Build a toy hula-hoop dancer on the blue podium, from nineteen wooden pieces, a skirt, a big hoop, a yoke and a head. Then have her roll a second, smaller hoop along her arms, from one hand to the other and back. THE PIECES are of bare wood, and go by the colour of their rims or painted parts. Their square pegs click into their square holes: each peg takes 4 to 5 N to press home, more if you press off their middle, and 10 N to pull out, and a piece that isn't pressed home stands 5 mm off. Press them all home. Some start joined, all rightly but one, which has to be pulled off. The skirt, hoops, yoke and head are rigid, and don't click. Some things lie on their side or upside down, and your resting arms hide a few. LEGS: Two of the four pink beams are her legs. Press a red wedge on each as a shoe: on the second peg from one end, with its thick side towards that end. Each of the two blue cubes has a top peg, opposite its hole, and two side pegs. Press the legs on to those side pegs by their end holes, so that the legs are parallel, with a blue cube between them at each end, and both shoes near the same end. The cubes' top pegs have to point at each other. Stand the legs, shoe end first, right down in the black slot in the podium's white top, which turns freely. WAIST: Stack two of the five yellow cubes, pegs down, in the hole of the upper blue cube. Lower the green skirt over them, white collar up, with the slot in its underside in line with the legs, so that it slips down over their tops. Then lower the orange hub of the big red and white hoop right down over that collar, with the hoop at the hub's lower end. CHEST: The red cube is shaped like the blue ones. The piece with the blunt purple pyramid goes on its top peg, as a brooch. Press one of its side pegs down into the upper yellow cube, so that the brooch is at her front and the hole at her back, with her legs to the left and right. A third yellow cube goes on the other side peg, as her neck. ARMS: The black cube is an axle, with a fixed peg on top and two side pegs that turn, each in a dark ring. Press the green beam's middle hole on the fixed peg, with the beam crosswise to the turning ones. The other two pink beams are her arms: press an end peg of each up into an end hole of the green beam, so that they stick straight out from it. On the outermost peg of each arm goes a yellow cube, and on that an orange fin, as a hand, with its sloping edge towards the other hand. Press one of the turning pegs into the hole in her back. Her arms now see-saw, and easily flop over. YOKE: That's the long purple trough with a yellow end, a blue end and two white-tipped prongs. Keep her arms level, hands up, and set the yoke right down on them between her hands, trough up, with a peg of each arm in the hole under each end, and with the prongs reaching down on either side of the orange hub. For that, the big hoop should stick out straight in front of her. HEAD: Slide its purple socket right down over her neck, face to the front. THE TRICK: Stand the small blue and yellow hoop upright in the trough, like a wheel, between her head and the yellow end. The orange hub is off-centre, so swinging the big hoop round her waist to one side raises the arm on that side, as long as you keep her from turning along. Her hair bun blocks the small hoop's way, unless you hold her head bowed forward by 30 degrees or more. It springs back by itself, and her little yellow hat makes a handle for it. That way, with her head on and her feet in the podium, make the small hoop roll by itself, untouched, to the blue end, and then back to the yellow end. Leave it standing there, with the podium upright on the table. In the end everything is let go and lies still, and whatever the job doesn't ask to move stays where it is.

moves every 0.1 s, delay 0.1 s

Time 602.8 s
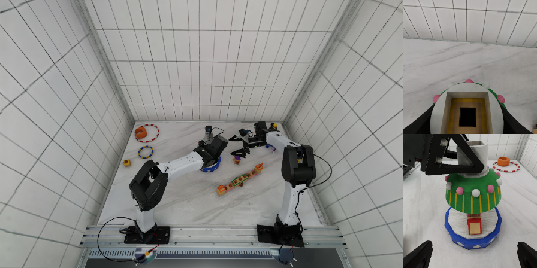C550 R536686386405531504504500600091 L506679386494549587600500507052

L501529500496501504490
L500529499495501505490
L500528498494501505490
L501519500496501504490
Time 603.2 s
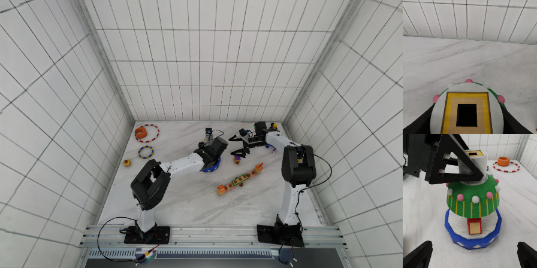C550 R536686386405531504504500600091 L506682386494549587600501507052

L501511502498500502490
L501510501
L502511501
L502511501
L502511501
L502511501
L501511501
L501511502
L501509501
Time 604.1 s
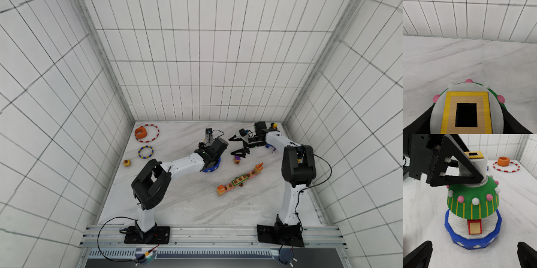C550 R536686386405531504504500600091 L506683386493550586600501507052

L501506501
L501505501
L501505501
L501505501
L501505501
L501504501
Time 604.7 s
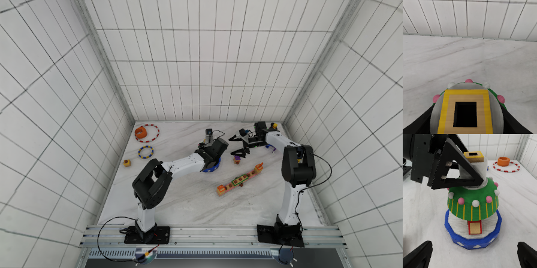C550 R536686386405531504504500600091 L506684386493550586600502507052

L501502500
hold
hold
hold
L500500500500500501517
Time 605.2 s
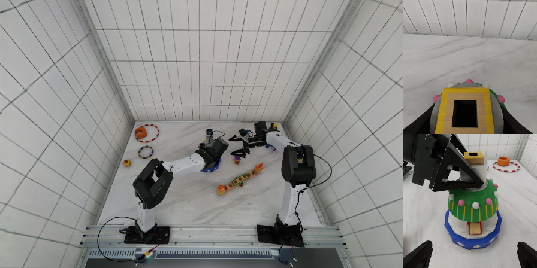C550 R536686386405531504504500600091 L506685386493551586600502507052

L500500501500500501517
L501498497500500500516
L502496492
L502494486
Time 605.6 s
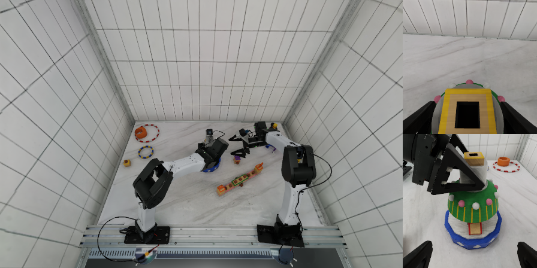C550 R536686386405531504504500600091 L507685386493550586600502507067

L501491481
L500486477
L497482476
L495478476500499500525
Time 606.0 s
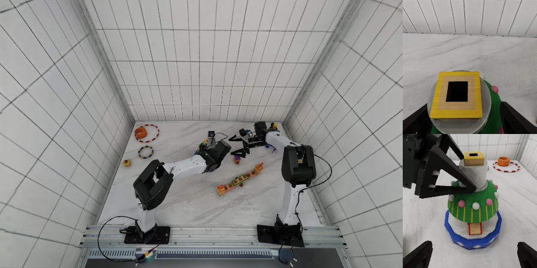C550 R536686386405531504504500600091 L509684382493551586600503506067

L493478477500499500525
L488475484499497501513
L483470490499496500500
L476462500500493500500
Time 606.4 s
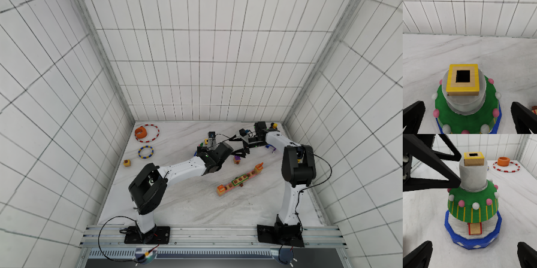C550 R536686386405531504504500600091 L508679377493551586600503506091

L469457506500492500500
L461458513500490500500
L453462518500488501500
L451471518499488501500
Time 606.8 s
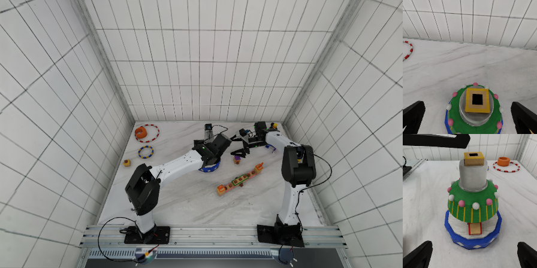C550 R536686386405531504504500600091 L503667381488550586599501513091

L452476517499488502500
L457481515498490501500
L458484515499490501500
L458488516499490501500
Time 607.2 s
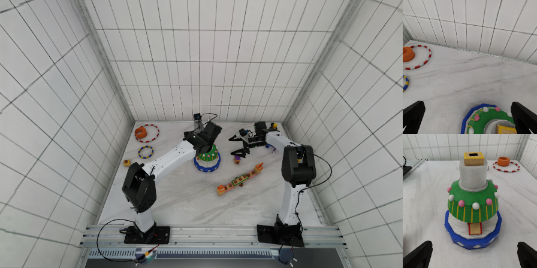C550 R536686386405531504504500600091 L490660389478550584597501525091

L459493517498490502500
L459497518498490502500
L459501520497490502500
L460507519496491502500
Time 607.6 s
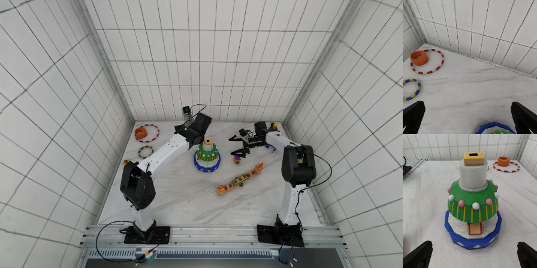C550 R536686386405531504504500600091 L479655395470549582594499535091

L460510520496491502500
L461512519497492502500
L464512519497492501500
L464514520498493501500
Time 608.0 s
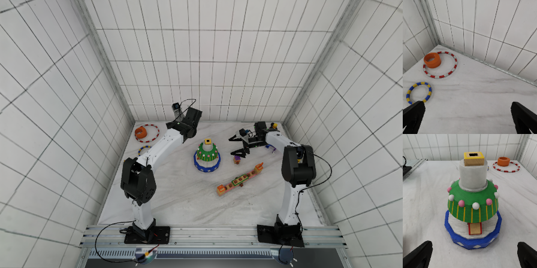C550 R536686386405531504504500600091 L464657403458549576588501548091

L464514521498493500500
L465515520499493500500
L466517521499493499500
L467519521499493499500
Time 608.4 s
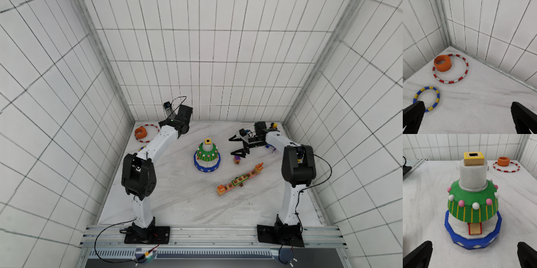C550 R536686386405531504504500600091 L452661409449549571582502557091

L468519521499493499500
L467521520499493499500
L467523519500493499500
L468523518500493499500
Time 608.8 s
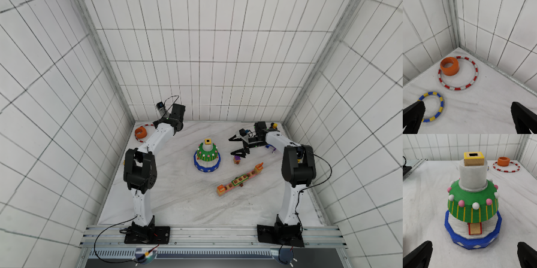C550 R536686386405531504504500600091 L440668416443550565576502565091

L468525518501494499500
L468526518501493499500
L469526517501494499500
L469529517500493499500
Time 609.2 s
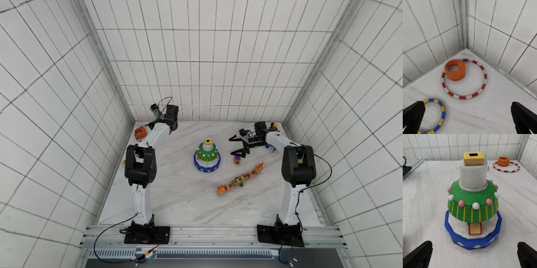C550 R536686386405531504504500600091 L430675421437550560570502571091

L469530516501493499500
L470528516501493499500
L470530514501493499500
L470531514502493499500
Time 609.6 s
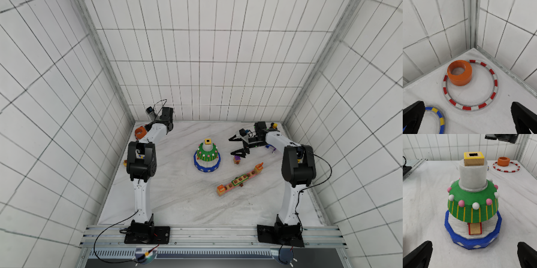C550 R536686386405531504504500600091 L420685426433550555565503576091

L471531513502493499500
L471534512502493499500
L473535512502493499500
L474534510502494499500
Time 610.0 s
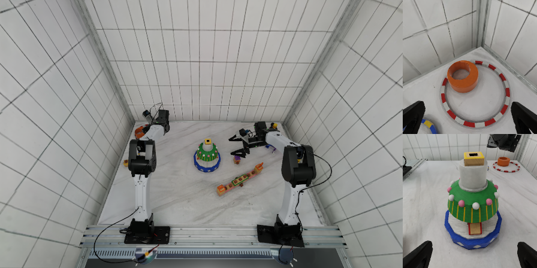C550 R536686386405531504504500600091 L412696430430550550559503580091

L476534509502495499500
L479531508501495499500
L482526508502496499500
L485521507502497500500
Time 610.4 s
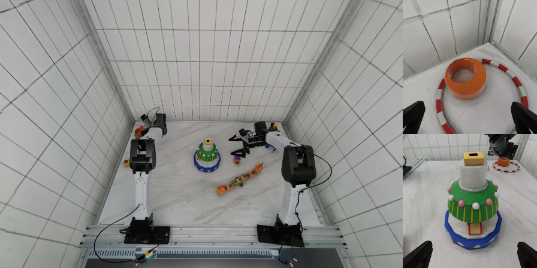C550 R536686386405531504504500600091 L405706433427550547555502583091

L487517504
L487514504
L488512504
L488511504
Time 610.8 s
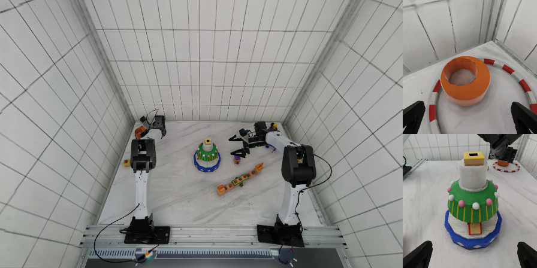C550 R536686386405531504504500600091 L402711435427550546554501584091

L490512504
L492511502
L492511502
L491512502
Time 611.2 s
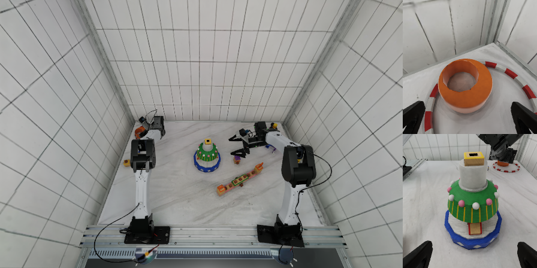C550 R536686386405531504504500600091 L400713436426549546553499585091

L491511503
L493511502
L495509501497501499500
L497508500
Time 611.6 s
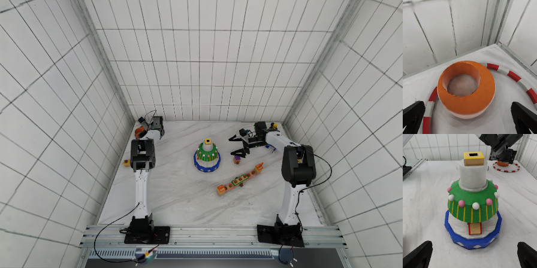C550 R536686386405531504504500600091 L399714437425548546552500585091

L498508500497501499500
L498510498497501499500
L498510498497501499500
L498510497496501499500
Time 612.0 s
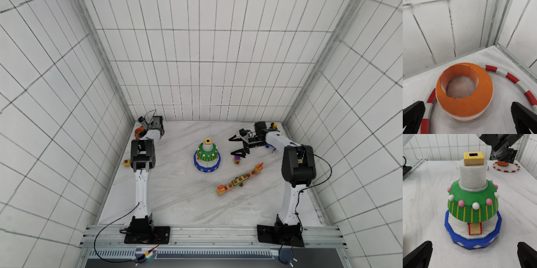C550 R536686386405531504504500600091 L398713437425548546552499585091

L498510497496501499500
L498510497496501499500
L498510497496501499500
L498510498496501499500
L498510498497501499500
L498508498497501499500
L499506499
L499505499
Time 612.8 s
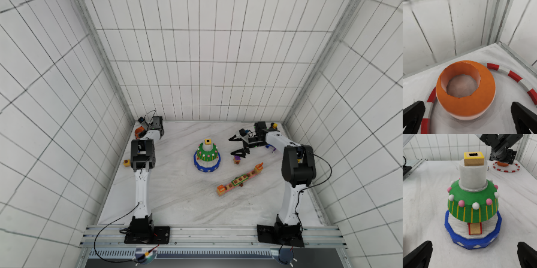C550 R536686386405531504504500600091 L398714437426549546552500585091

L499505499
L499504499
L499504499
L499504499
L499504499
L499504499
L499504499
L499504499
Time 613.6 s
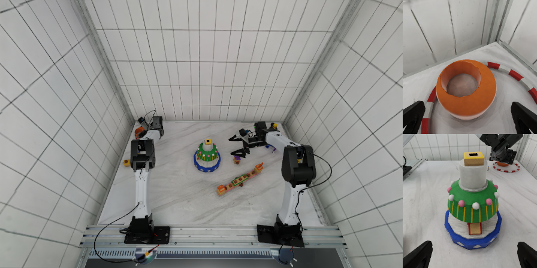C550 R536686386405531504504500600091 L398715437426549546553501585091

L500503500
L500503500
L501502500
hold
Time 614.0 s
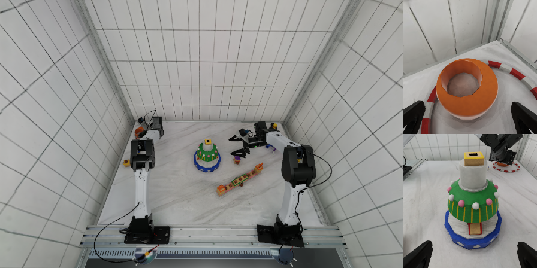C550 R536686386405531504504500600091 L398715437426550545553501585091

hold
hold
L495502503
L489506506
L489506506
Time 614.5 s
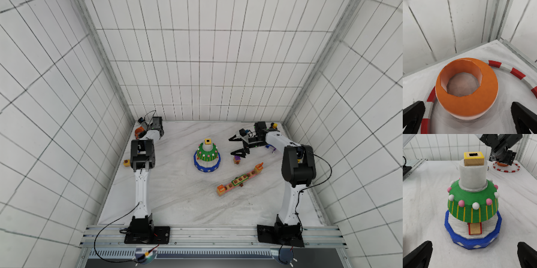C550 R536686386405531504504500600091 L397716437426550545553501585091

L488506505
L490504506
L492502508
L494501507
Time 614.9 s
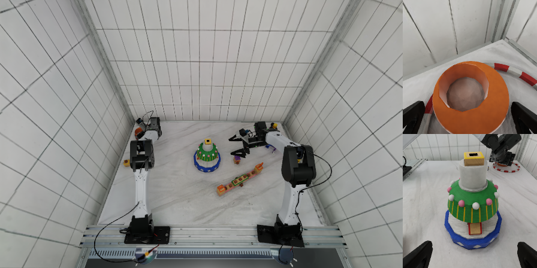C550 R536686386405531504504500600091 L394719438426551544552502585091

L494502505
L494502506
L494501507
L493501507
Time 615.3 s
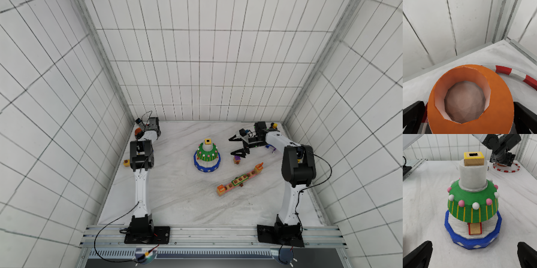C550 R536686386405531504504500600091 L392720439426551544553503585091

L495500505
L497499504
L499498503
L501497503
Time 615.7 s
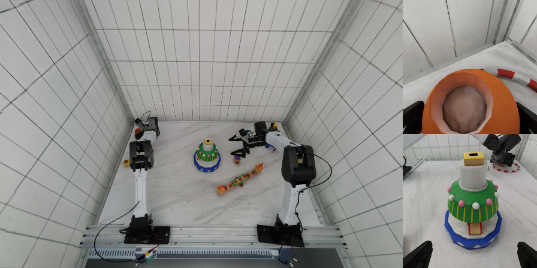C550 R536686386405531504504500600091 L390721440426551544553502585091

L501497503
L501497503
L501497503
L501498502
L500498502
L500498502
L501498502
L501498502
L501498502
L501498502
L501498502502500500460
L501498502502500500460
L501498501501499500460
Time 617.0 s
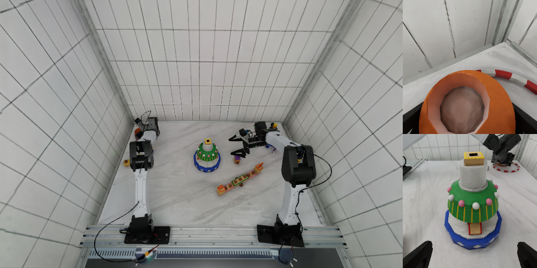C550 R536686386405531504504500600091 L390721441426551545553502585079

L501498501502499500460
L501498501502499500460
L501498501
L501498501
L501498501
L501498501
L501498501
L501498501
L501498501
L501498501
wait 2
R502495500 L500491501
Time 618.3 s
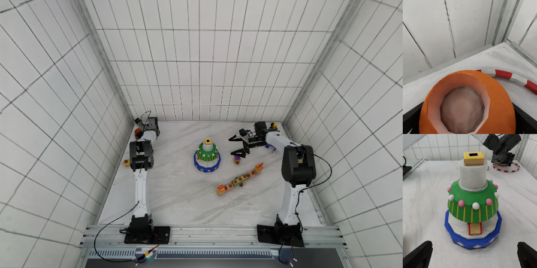C550 R536686386405531504504500600091 L390721441426551545553502585079

R505491500 L502484501501500500490
R509483500 L504472502500501500490
R512476501 L505460502500502500490
R514472500 L512446504500505500490
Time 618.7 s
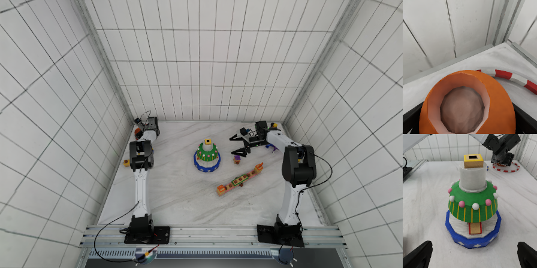C550 R538684387405532504504500600091 L390720440426551544552502585079

R514471497500499499500 L521435505501508500490
R513474494 L532427507501512499490
R508484493 L528432509503511500490
R507489493496499500500 L531435509503512499490
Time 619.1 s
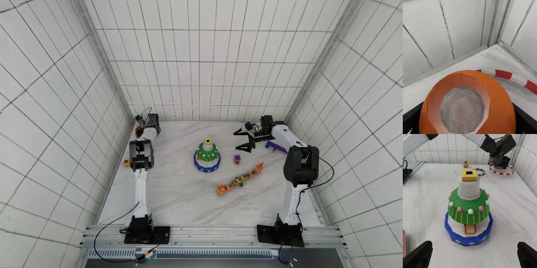C550 R542674388405532505505497600091 L395713441429553546556503583079

R507490493496499500500 L529445506501512499490
R508487496 L534448503499514499490
R509487496 L540444503500516499490
R508489496497500500500 L543439503501518499490
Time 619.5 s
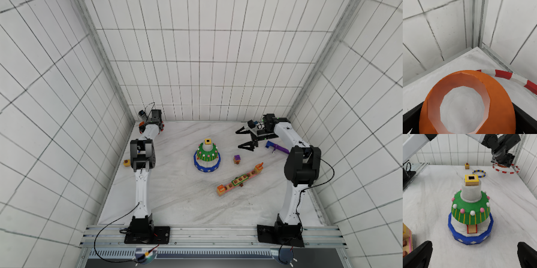C550 R544670387405532505504497600091 L403705442434555552563502577079

R506493496497500500500 L546439501502519499490
R504495496497499500500 L545445497500519499490
R503497497497499501500 L544453495499518500490
R502498498 L544457493498519500490
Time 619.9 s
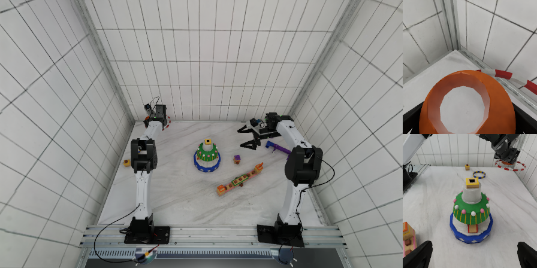C550 R546667387405532505504498600091 L416693444444555562574500567079

R502500498 L545459490498519500490
L545458489499519500490
L546455488500519500490
L547454486501520499490
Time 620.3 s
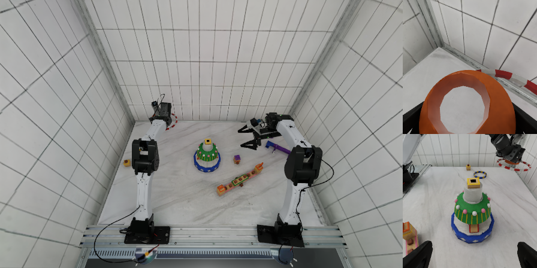C550 R546667386405532504504499600091 L429688442455557568584501555079

L546455485501520499490
L545456483501520500490
L545457482501520500490
L545459480501520500490
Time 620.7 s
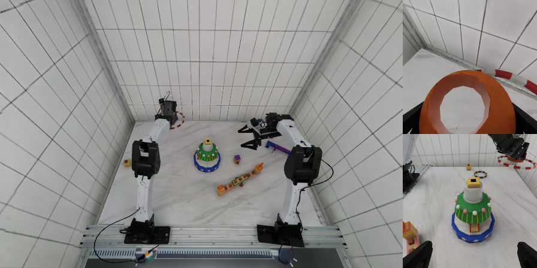C550 R547667386405532503504500600091 L442681439467558574591500541079

L545461478501521500490
L545461476502521500490
L544462475502521500490
L544461474503522500490
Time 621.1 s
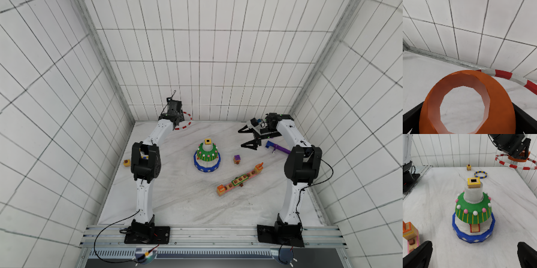C550 R547667386405532503503500600091 L453676435479559578596499527079

L545462472504522500490
L544463471504522500490
L544463470505522500490
L543462470506522499490
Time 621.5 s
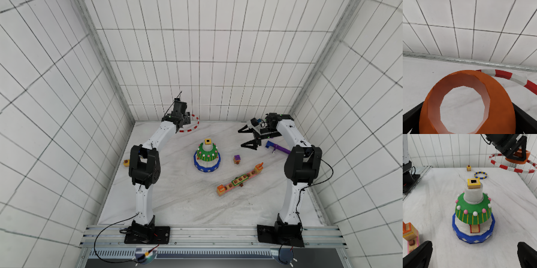C550 R547667386405532503503500600091 L467672426494561579600500508079

L542463469506522499490
L541463468507522498490
L541463466508523498490
L540465465508523498490
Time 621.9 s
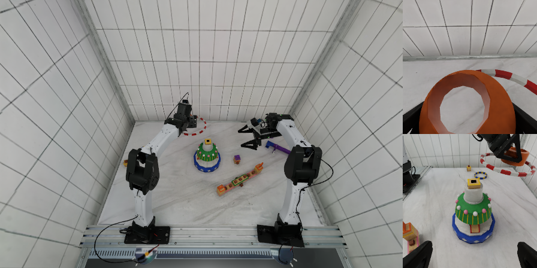C550 R547667386405532503503500600091 L478669418509561579599499490079

L540466463508523498490
L540467462509523498490
L538469461509523498490
L537471460509523498490
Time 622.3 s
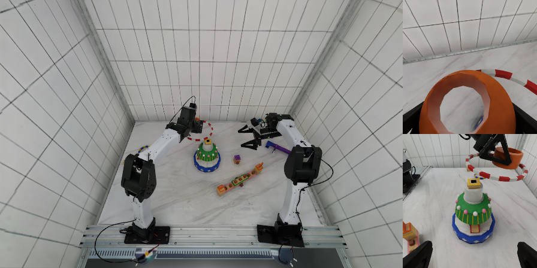C550 R547667386405532503503500600091 L489667407523560577596499472079

L535472459509523497490
L534473459509523497490
L531476460509522497490
L527478464510520496490
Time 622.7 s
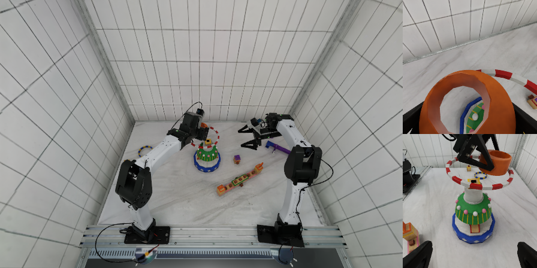C550 R547667386405532503503500600091 L498666396536559572590499456079

L523480467509518496490
L519480473509516496490
L516479478509514496490
L514480480509512496490
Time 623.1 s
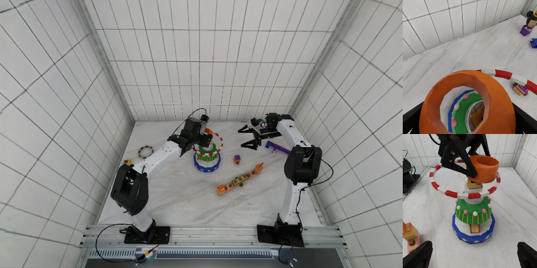C550 R547667386405532503503500600091 L503668388546558568583499445079

L512481482509511496490
L511481483508510496490
L510480484508509496490
L509478487508508496490
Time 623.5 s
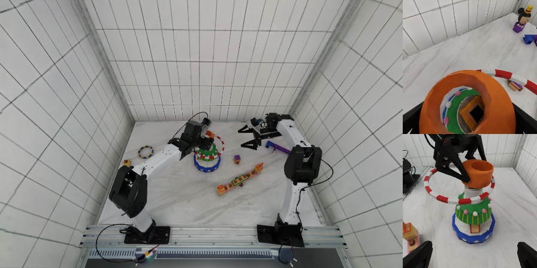C550 R547667386405532503503500600091 L504670385549557566580500441079

L508480487508508496490
L508482487507508496490
L506482488507508497490
L506482488506507497490
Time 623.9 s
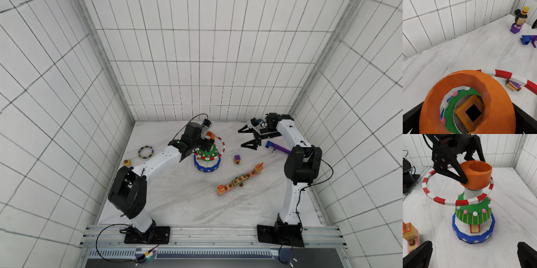C550 R547667386405532503503500600091 L505670384551555566580500439079

L506482488506507497490
L506482488505507497490
L506482488505507497490
L506482488505507498490
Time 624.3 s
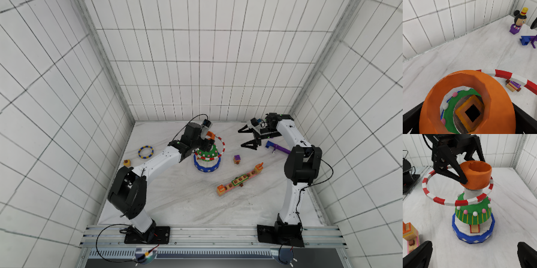C550 R547667386405532503503500600091 L505670384551554567579500439079

L505482489505507498490
L505482489505506498490
L505482489505506498490
L504482489505506498490
L504482490505506497490
L504482490505506497490
L504482490505506498490
L504482490505506498490
L503482490505506497490
L503482490505506497490
L500500500500500500490
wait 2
